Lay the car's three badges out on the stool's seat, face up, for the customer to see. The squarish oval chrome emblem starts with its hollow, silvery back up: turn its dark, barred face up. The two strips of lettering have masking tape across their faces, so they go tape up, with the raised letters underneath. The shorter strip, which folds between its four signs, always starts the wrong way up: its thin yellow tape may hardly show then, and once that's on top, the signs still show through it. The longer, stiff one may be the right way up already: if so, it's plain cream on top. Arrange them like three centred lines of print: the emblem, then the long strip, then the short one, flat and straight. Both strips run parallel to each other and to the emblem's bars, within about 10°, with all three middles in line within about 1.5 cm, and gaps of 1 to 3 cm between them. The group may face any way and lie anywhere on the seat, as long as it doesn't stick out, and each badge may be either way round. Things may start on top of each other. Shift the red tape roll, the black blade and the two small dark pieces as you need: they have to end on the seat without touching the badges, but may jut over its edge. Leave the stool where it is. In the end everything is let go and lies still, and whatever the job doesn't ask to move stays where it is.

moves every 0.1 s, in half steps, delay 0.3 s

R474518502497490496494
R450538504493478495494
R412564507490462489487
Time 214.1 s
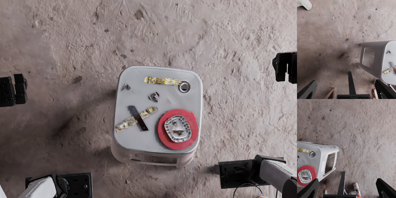C579 R589691309495590543600501509094 L414694297497590544600499509094

R390574509490454487490
R380580512491448483485
R381580516493448483490
R384586522493450483485
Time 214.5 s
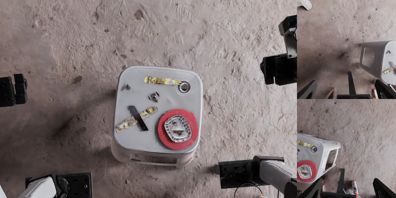C579 R577701309491594534596499527080 L414694297497590544600499509094

R382590524491448483490
R380590524491448483485
R378588523491446483490
R378590521491444483485
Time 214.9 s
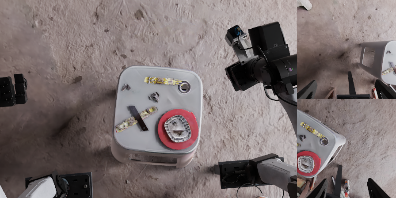C579 R554717311490597522582495558059 L414694297497590544600499509094

R377588519492442485489
R374582521492442487493
R370576522492442489500
R368576520492440489500
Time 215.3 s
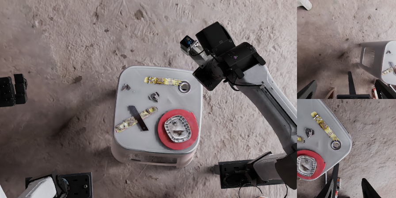C579 R538732312494599511564495577042 L414694297497590544600499509094

R371582514490440487500
R386576509488444486500
R402568505488448486500
R433548496488460488500
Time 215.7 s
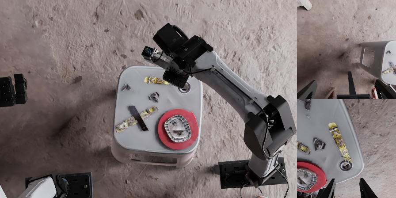C579 R516746316497600505538497593041 L414694297497590544600499509094

R460534488488468488500
R487516482490480489500
R499506482493486491500
R507504481493492493500
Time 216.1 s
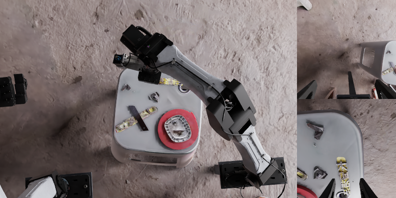C579 R501756320500600502517498599041 L414694297497590544600499509094

R506502485493494493500
R504504485493496493500
R504502485493496493500
R504506485495496495500
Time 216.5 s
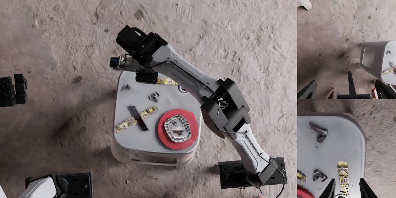C579 R500757319501600501513499599041 L414694297497590544600499509094

R504506487495498497500
R503504493
R504506497
R504504497
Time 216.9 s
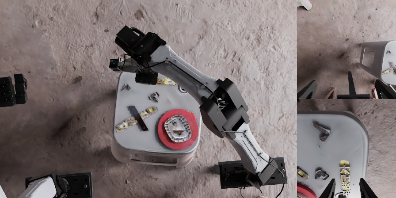C579 R500756318503600499512500599041 L414694297497590544600499509094

R502504500
R502504500
R502504500
R502504500
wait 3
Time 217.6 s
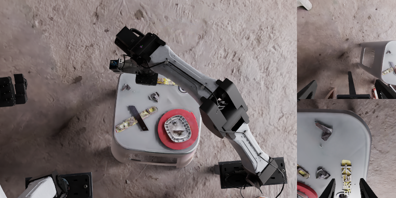C579 R500757318504600499511501599041 L414694297497590544600499509094

hold
R498510500
R498520500
R496532501
R494540503
R490540503
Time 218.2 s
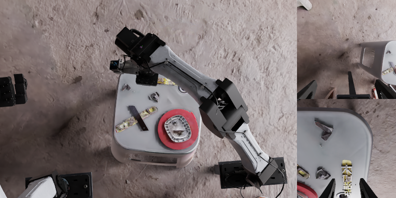C579 R501758317504600498511502599041 L414694297497590544600499509094

R489536506
R487524508
R489516508
R491506505
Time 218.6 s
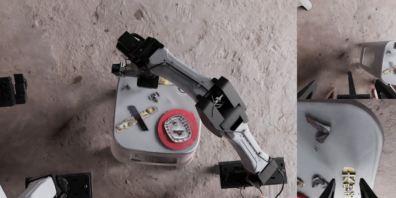C579 R502765316505600497512503599041 L414694297497590544600499509094

R491504505
R492504503
R492504503
R492504503
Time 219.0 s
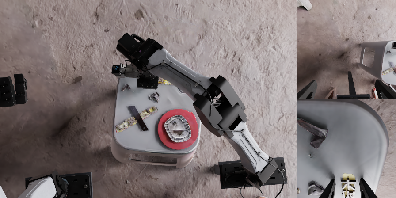C579 R501766317505600497512502599041 L414694297497590544600499509094

R492504503
R492504503
R492504503
R494504503
R494504503
R492504503
R492504503
R494504503
R492504503502500502495
R492504503502500502495
R494504501500500502492
R494504501500500502492
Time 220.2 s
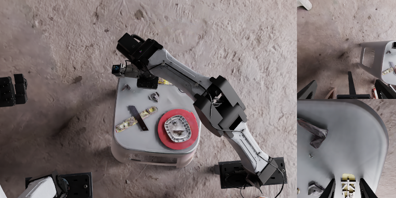C579 R501766317505600498512502599039 L414694297497590544600499509094

R494504501500500502492
R496504501500500500492
R498504500500500500492
R500504500500500498492
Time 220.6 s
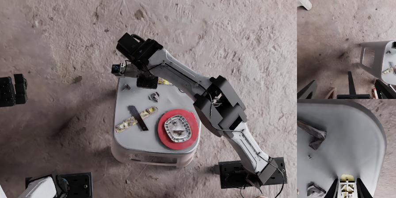C579 R501766317504600498512502599029 L414694297497590544600499509094

R502504500500500498492
R502504500500500498492
R502504500500500498495
R502504500500500498495
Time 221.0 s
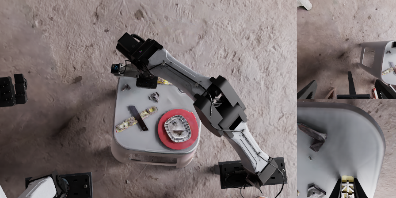C579 R500766317503600498511502599020 L414694297497590544600499509094

R502472500500500498506 L522506497507510495500
R502440500 L543514493512520488500
R500388500 L577522488523536480495
R502340500 L600518491537548474495
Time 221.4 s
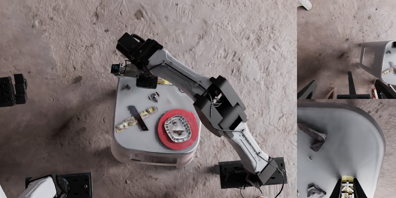C579 R500766317503600498511502599020 L414695297497590544600499509094

R511330482502498510500 L617516496544556469492
R526346460497498519500 L624512501547560466492
R540382431494494537500 L625510507549562464492
R532386430497494559500 L627508507551562464492
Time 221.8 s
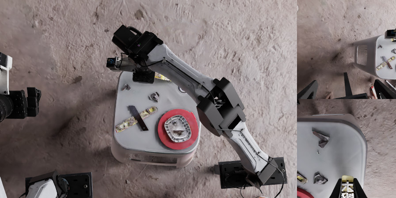C579 R496751321499600502511498599020 L426702291514585550599488492090

R517390439504492580500 L626504505551562464492
R496388458510494594500 L626500503553562462492
R484396464515492597500 L626496503553560462492
R478398463515490599500 L623496499553560462492
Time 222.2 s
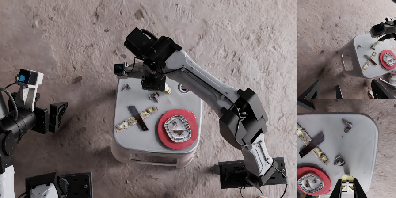C579 R506742305479598493510509599020 L447710288546569556587475458079

R478396461515488601500 L623492497554560459492
R480388461516488603500 L621488496554558457492
R481384458518490602500 L621484496554556457492
R483378456518490602500 L620478492556556455495
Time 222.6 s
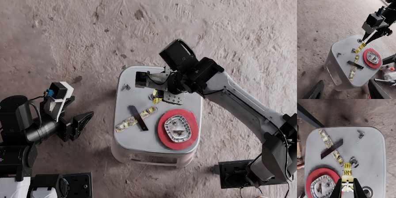C579 R508738297447584493506512599020 L463716285569552550569472433070

R487376453518490602500 L618472492558556455500
R491372457518490602500 L616474490556556455500
R494374460517492597500 L604466490556550455500
R497372466520492588500 L595458485558546455500
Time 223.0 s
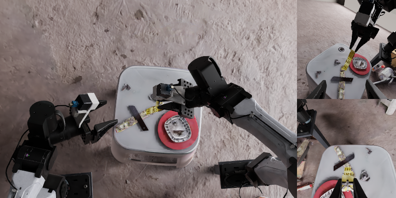C579 R509733288417555494500511599020 L481722282589531534542475413064

R498376476521494574500 L574450483554538459500
R500382484524494563500 L558446481549532464500
R501400494521496545500 L532444483540522472500
R502424498517498530500 L512446486531512479500
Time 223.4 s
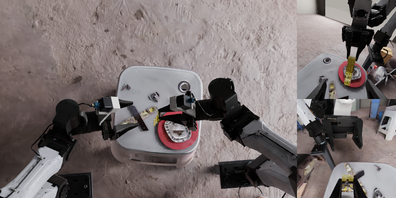C579 R509726281402519493495511599020 L497727281598513515517482403064

R502436500515500520500 L504456489522508484500
R504450501512500514500 L502472490513506490500
R504460501510502511500 L502482490509506495500
R505464503510502511500 L502488490505506495500
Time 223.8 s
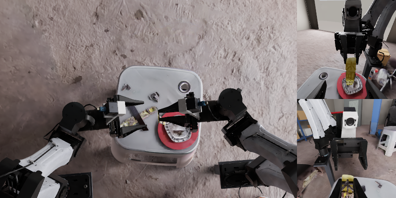C579 R509720280401508492492506600020 L500722280599503511511493401064

R504468501509502509500 L503492491504504497500
R504476501507502505500 L501496494
R503486504
R501496504
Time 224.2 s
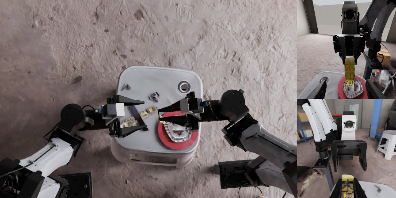C579 R509717280400505492492503600020 L500720279600500509509496400064

R499504506
R499504504
R499504504
R499502504
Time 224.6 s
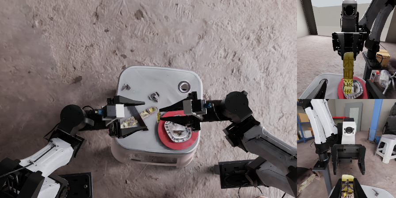C579 R509715280400503492492501600020 L500720279600500508508497400064

hold
hold
hold
hold
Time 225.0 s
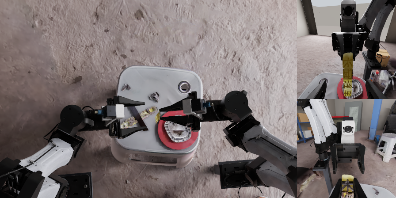C579 R509715280400504493493502600020 L500720279600500508508496400064

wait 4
R494502499 L504502501
R490500500 L510502500
R482500499 L518502501
R475498498 L525502502
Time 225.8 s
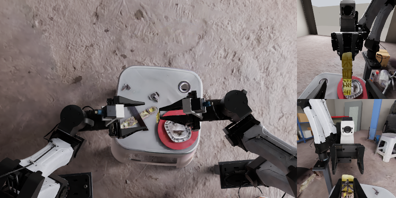C579 R509715280400504493493502600020 L500720279600500508508496400064

R473498496 L525502506
R475496496 L524496511
R482492499505502503500 L518490513
R486490500505502505500 L515484516506496497500
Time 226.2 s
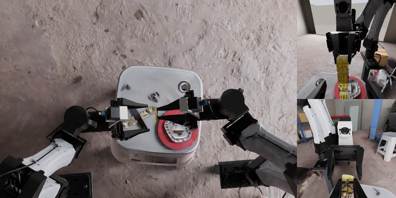C579 R506716280401505491491504600020 L503722277600502506507494400064

R490492500505502503500 L510484515506496497500
R492492499505502503500 L510484513506498497500
R493490497505502503500 L508486511
R495492497 L508486511
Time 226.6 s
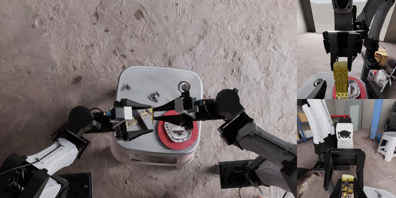C579 R505717280400505492492504600020 L505722277600502507507494400064

R495492497 L506488511
R498492498 L505488509
R498494498 L505490507
R500496498 L503494504
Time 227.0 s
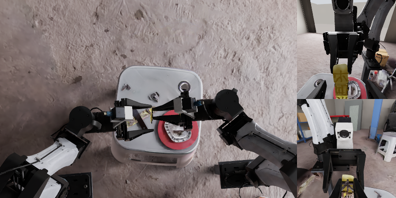C579 R504716280400505492492503600020 L505722278600502508508495400064

L502496502
hold
hold
L500498500500500500460
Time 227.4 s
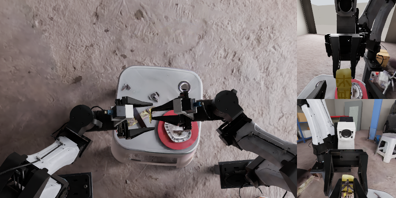C579 R504716280400504493493502600020 L506721278600501508508495400064

L500498500500500500460
L500498500500500500460
L500500500500500500474
L500500498500502500481
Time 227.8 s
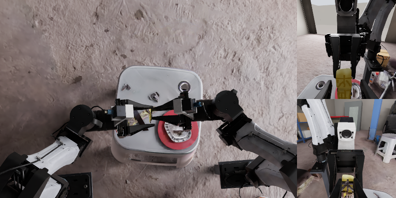C579 R504716280400504493493502600020 L506721278600501508508495400026

L500500498500502500481
L500500498500500500481
hold
hold
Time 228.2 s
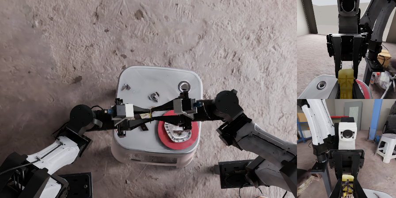C579 R504715280400504493493501600020 L506720279600501509509496401020

hold
hold
R500502500500500500528 L500500498500500500506
R500502500500500500528
R500502500500500500517
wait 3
